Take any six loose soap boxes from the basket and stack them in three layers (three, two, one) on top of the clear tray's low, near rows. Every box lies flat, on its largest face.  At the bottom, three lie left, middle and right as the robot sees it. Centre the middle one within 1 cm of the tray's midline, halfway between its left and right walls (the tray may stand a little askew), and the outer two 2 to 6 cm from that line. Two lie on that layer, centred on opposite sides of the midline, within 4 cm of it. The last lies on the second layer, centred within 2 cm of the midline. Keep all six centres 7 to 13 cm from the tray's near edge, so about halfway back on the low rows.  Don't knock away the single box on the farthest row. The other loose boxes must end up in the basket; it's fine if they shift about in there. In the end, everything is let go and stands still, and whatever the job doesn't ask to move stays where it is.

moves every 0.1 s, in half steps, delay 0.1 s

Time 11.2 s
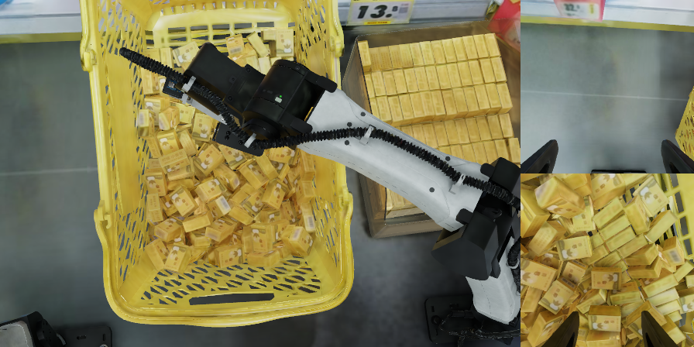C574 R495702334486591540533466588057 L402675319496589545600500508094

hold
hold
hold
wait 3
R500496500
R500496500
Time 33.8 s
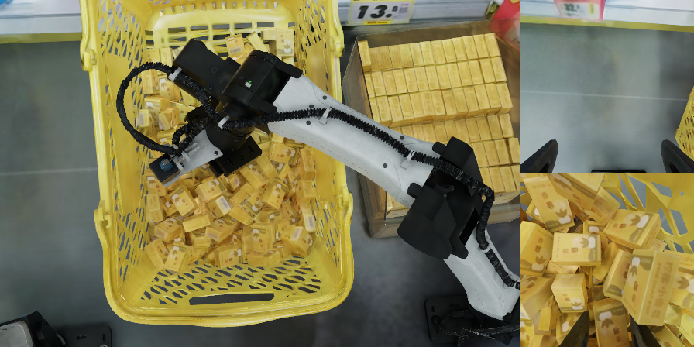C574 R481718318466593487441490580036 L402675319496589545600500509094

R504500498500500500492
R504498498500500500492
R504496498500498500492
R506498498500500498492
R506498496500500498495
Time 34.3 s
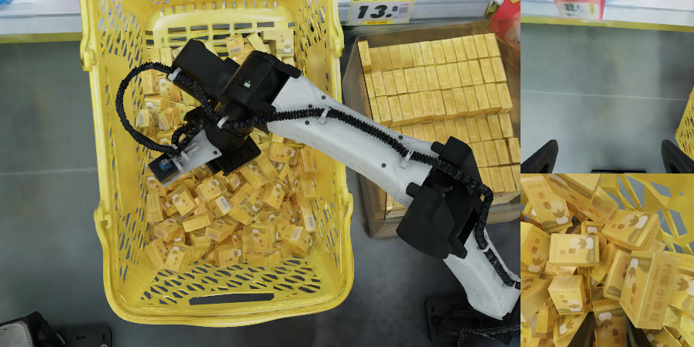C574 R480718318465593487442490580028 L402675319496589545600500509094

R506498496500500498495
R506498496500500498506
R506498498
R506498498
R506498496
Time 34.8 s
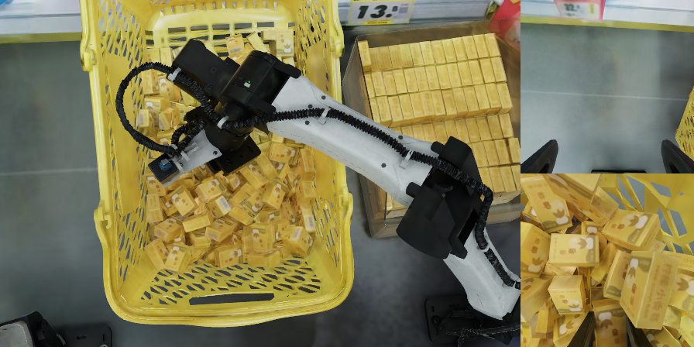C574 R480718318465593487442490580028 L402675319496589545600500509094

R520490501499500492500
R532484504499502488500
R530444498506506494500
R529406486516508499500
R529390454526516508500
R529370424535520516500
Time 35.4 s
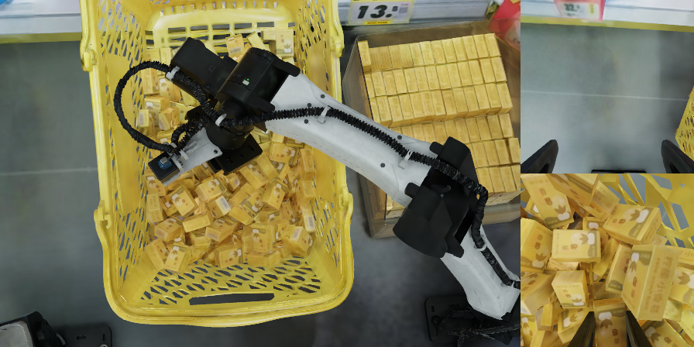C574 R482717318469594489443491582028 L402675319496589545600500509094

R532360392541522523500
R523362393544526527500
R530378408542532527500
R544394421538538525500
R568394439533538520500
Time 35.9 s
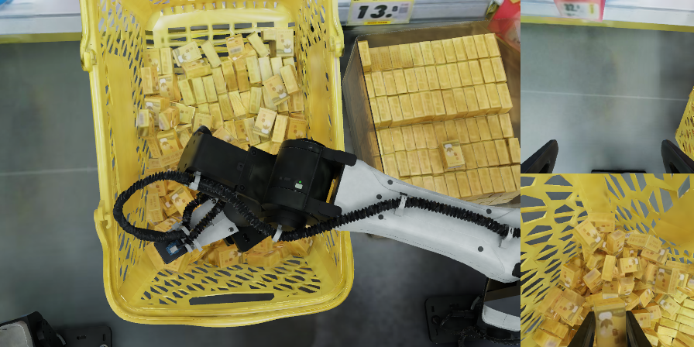C574 R487697292461592509450471581028 L402675319496589545600500509094

R588386452529538520500
R607368485519536521500
R627362513511532521500
R638374534501524516500
R644380540495516514500
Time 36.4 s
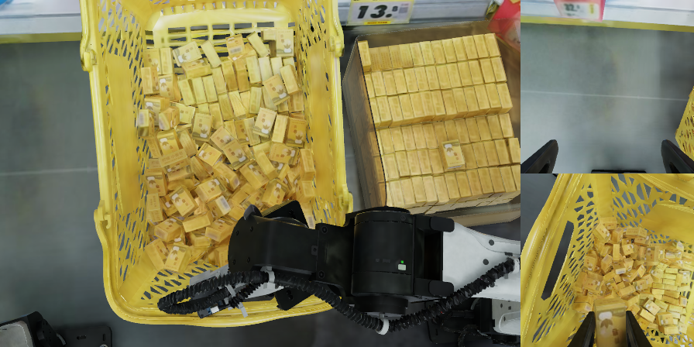C574 R500678281454586523465458584028 L402675319496589545600500509094

R651404547489512509500
R651424543486504505500
R650458538486500503500
R644480534486496503500
R634504529492492505500
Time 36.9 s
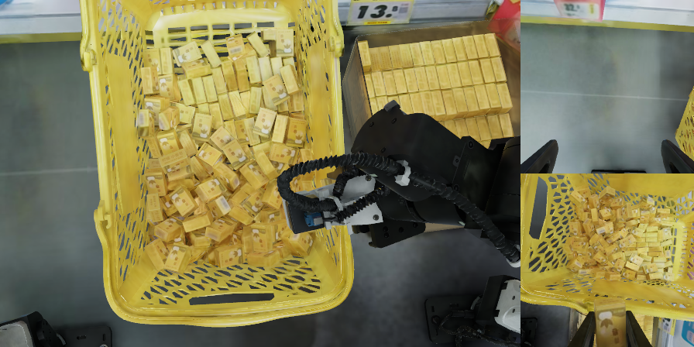C574 R525663296454585524481464591028 L402675319496589545600500509094

R624522527497490508500
R611546520499488508500
R599556517501488508500
R583570520505488510500
R566576529509488513500
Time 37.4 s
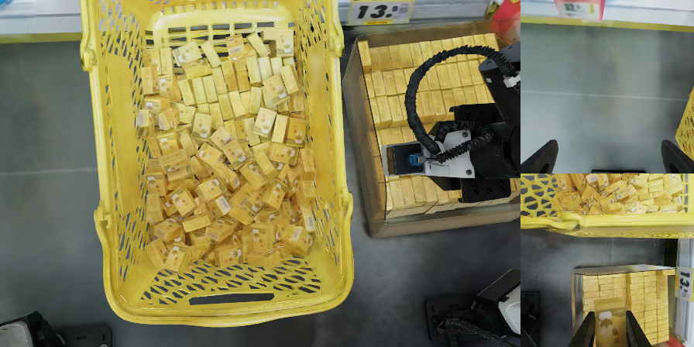C574 R551674306457588521491473596028 L402675319496589545600500509094

R550586536509486513500
R535590545509488515500
R519592549511488515500
R507594551511490515500
R497586544511490513500
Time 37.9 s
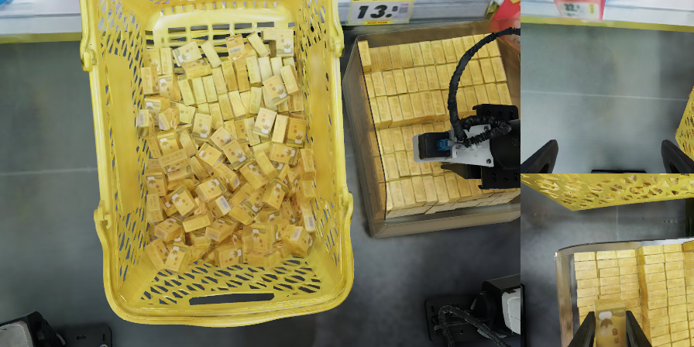C574 R563696314455588516495480598028 L402675319496589545600500509094

R493578540511490511500
R492556528513492511500
R493544520513494509500
R493520510513494509500
R494504506512494507500
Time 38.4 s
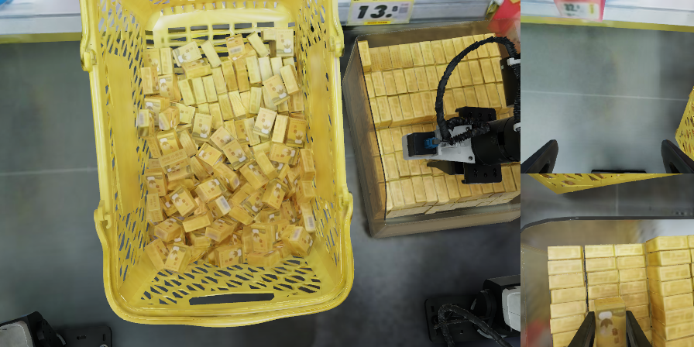C574 R563713319452587515494480598028 L402675319496589545600500509094

R494494502510494507500
R496496496508496507500
R497496492506496506500
R497496492506496504500
R497496490504496504500
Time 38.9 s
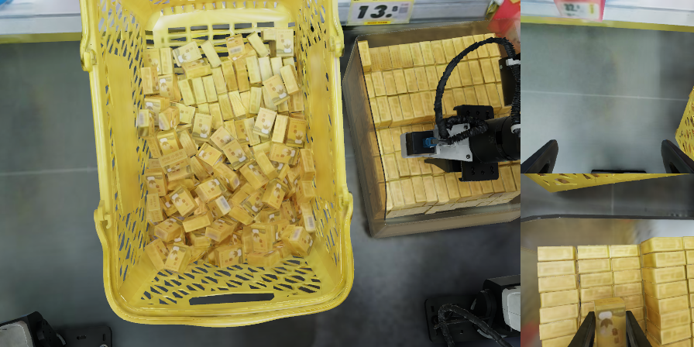C574 R563713321451586517494477597028 L402675319496589545600500509094

R499498490504496504500
R499496490504496504500
R499496490504496504500
R499496490504496504500
R499498488504496504500
R499498490504496504500
R499496490504496504500
R499494492504496504500
R499494492504496504500
R494504494508492503500
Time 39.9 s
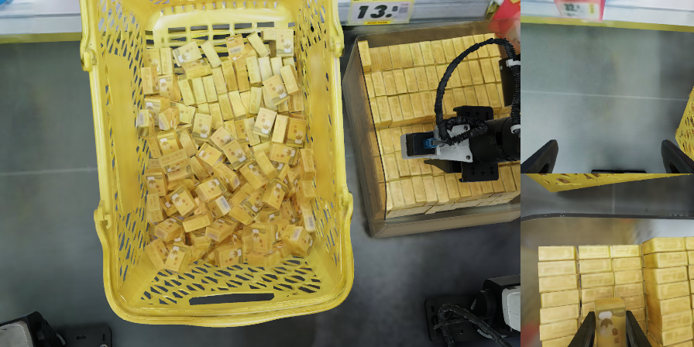C574 R563713321451586517493477597027 L402675319496589545600500509094

R492514495512488499500
R492524493510488499500
R494528494510490499500
R496522494508492501500
R498516494508494501500
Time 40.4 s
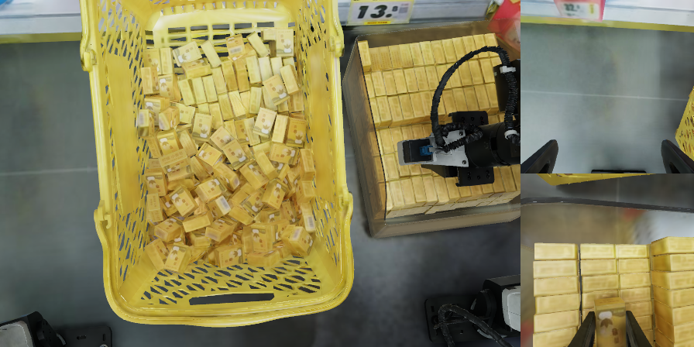C574 R563718320451586516490476597027 L402675319496589545600500509094

R498506496508494501500
R498502496508496501500
R498498494506496500523
R498498494506496500523
R500494498504498500513
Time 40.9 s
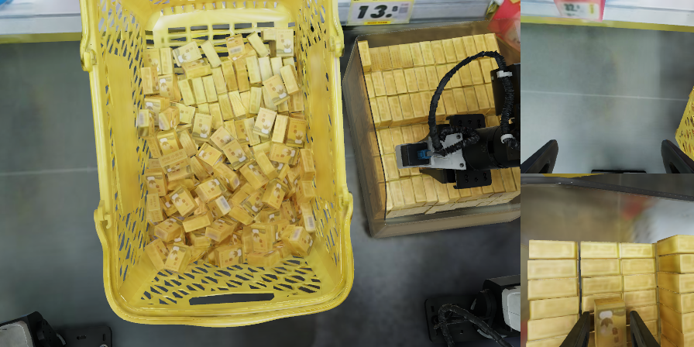C574 R562720321451585517490474596043 L402675319496589545600500509094

R504494498502502498500
R504494496
R504494496
R504494496
R504494496
R502494496
R502494496
R504494498
R504494498
R502494498
R502494498
R502494498
R502494498
R504494498
R503462488500502500500
R504430476496502500500
R506392466498506500496
R509374457498512500500
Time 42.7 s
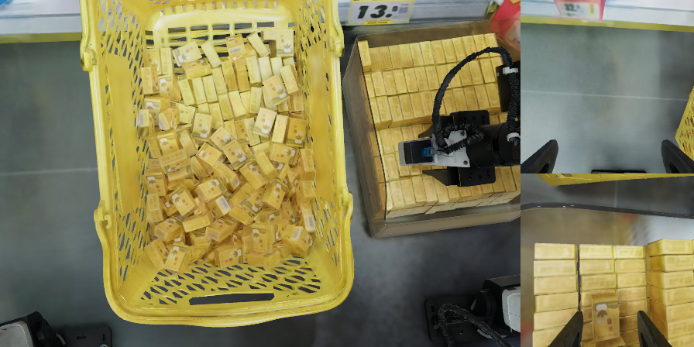C574 R563713321450585519490472596049 L402675319496589545600500509094

R511376433498522502500
R512384417498530504500
R502388410499538510500
R494386415501544516500
R468384434502546524500
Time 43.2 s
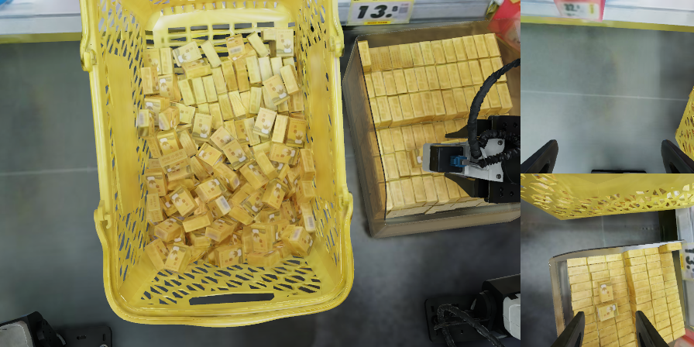C574 R562686310450580533504464593046 L402675319496589545600500509094

R451384451502548530500
R426402467496550530500
R413414484492556532500
R402428493494562536500
R392434503497566540500
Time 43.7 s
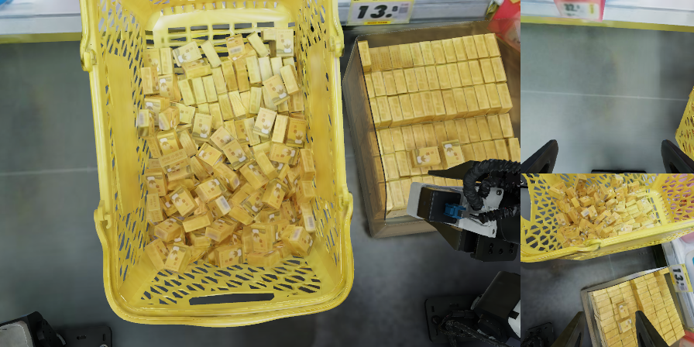C574 R546666292441572537517466593046 L402675319496589545600500509094

R389450488507566545500
R391454476514564553500
R394462463518562559500
R397468459520560565500
R392498463512560559500
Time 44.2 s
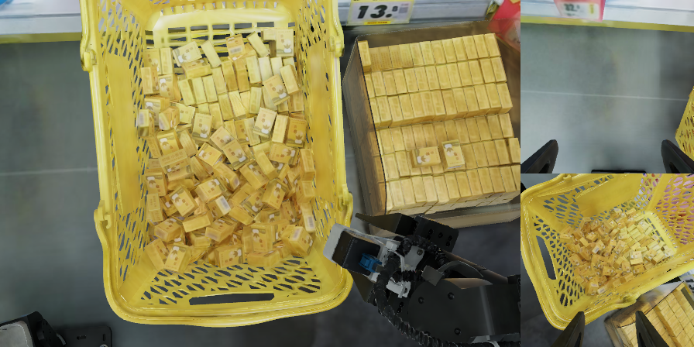C574 R523663279439562549538469587046 L402675319496589545600500509094

R388524464506556553500
R403542505492556534500
R421552539479554519500
R441548568469552508500
R452540579464546502500
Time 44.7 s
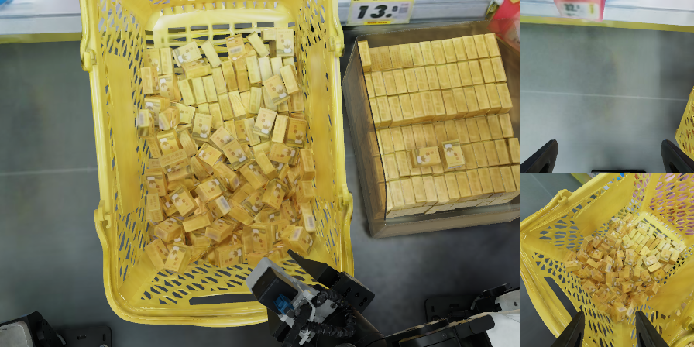C574 R504674275448555565565476572046 L402675319496589545600500509094

R467548576463538491500
R473560572461534481500
R479568571462532475500
R481572571462530471500
R489574573464530467500
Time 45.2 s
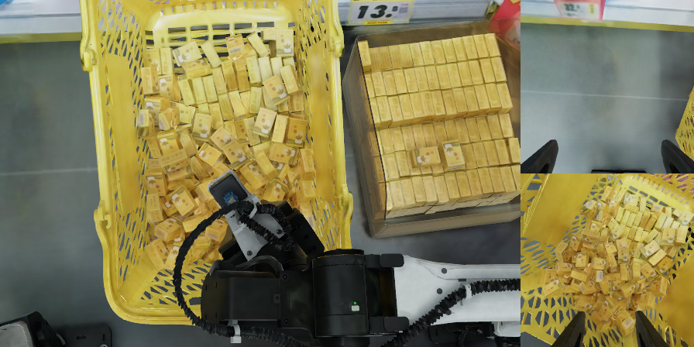C574 R496683292470573562582487556046 L402675319496589545600500509094

R493572576464528465500
R495576578466528464500
R497580578466530464500
R499584568472524468500
R504586558478518472500
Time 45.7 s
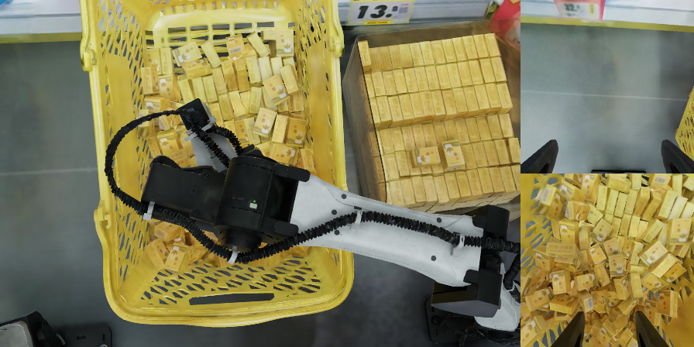C574 R489695310493587549590484541046 L402675319496589545600500509094

R509574539485510481500
R502560530493506491500
R501540518
R499532512
R497516510
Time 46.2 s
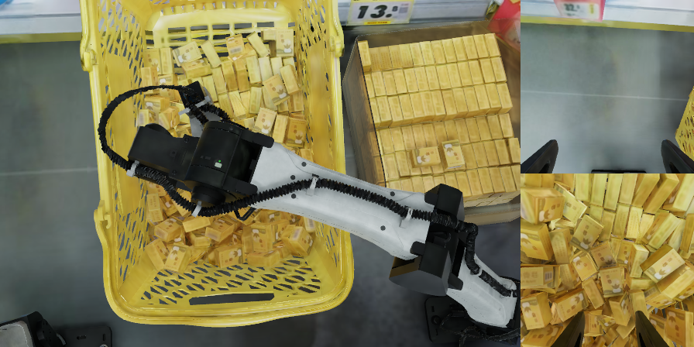C574 R490706316504591541591480536046 L402675319496589545600500509094

R499512510
R501512510
R501512510
R503512508
R503512510
R503512510
R503512508
R503512510
R503512510
R503512508
R503512508
R503512510
R507528521501496490500
R508542531503492486500
R511556537501490484500
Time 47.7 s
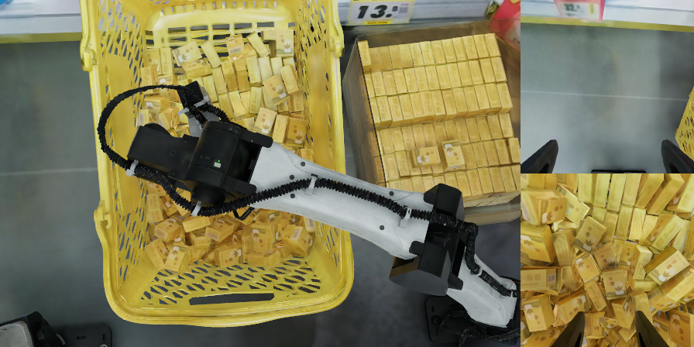C574 R490707317503591541591480537046 L402675319496589545600500509094

R509560541501490484500
R507556539503490488500
R504556536503492490500
R506552528503492490500
R504540526503494492500
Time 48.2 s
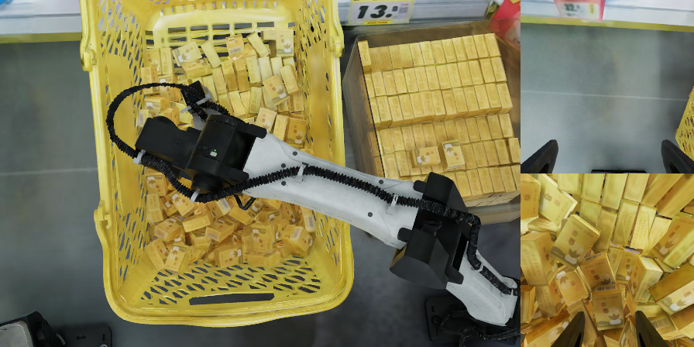C574 R492716321508591540588475540046 L402675319496589545600500509094

R502530522502496494500
R505522516502496494500
R507522513503496492495
R509522511501496492495
R507510509500496494492
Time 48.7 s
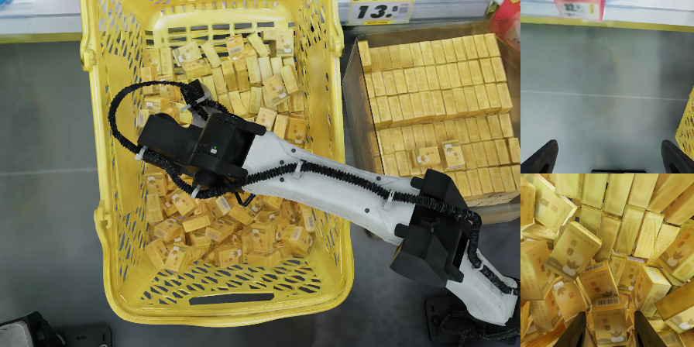C574 R491718323507591541588476540043 L402675319496589545600500509094

R504500506502498496492
R504500506502498496492
R504502506502498496492
R501500508502498498492
R501500508502498498492
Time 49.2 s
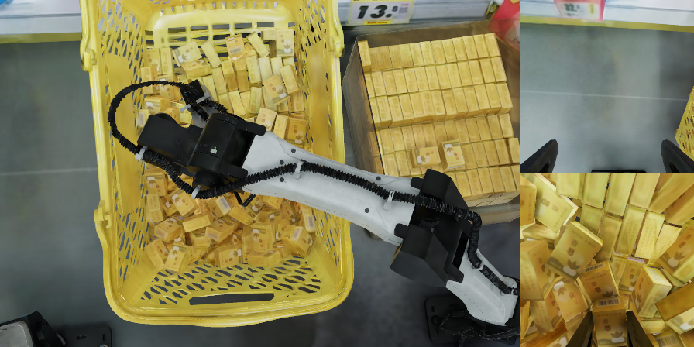C574 R491718323506591541588476541028 L402675319496589545600500509094

R501500508502498498492
R501500508502498498492
R501500508502498498495
R501500508502498498495
R502500506502498498506
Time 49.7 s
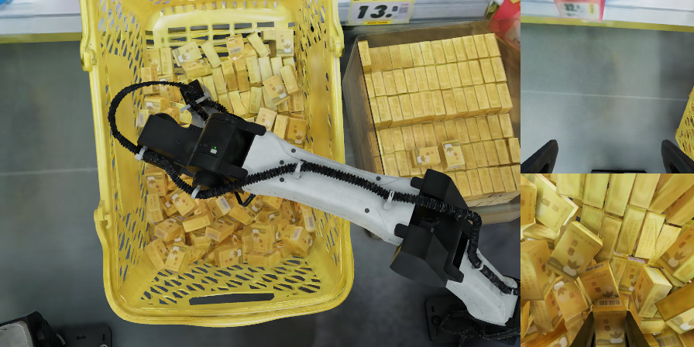C574 R491718323506591541588476541025 L402675319496589545600500509094

R502502506
R502500506
R502502506
R502502506
R510498495501502492500
R517492485499502486500
R510456475505500492500
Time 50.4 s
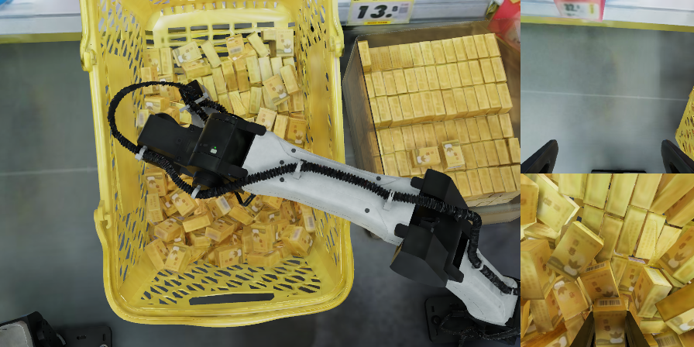C574 R491717323506591541587475542025 L402675319496589545600500509094

R504428466510496499500
R504420440516486505500
R506412420519476509500
R515396405525470516500
R513382405528466524500
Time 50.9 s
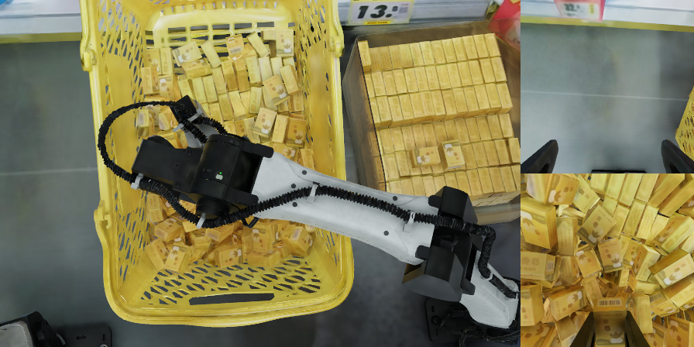C574 R491707313501590544583475549025 L402675319496589545600500509094

R516386411532464526500
R518396415532464524500
R526404420533464518500
R533406422531464516500
R559408434528460508500
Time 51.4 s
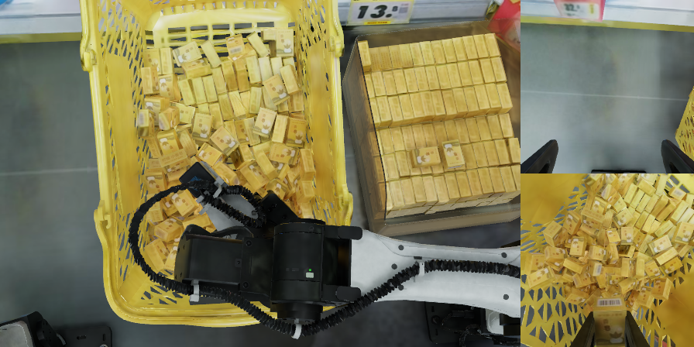C574 R495687291476581553571477567025 L402675319496589545600500509094

R582410446524458500500
R604408479514462497500
R618410502507464492500
R630436527499466484500
R636458537492466477500
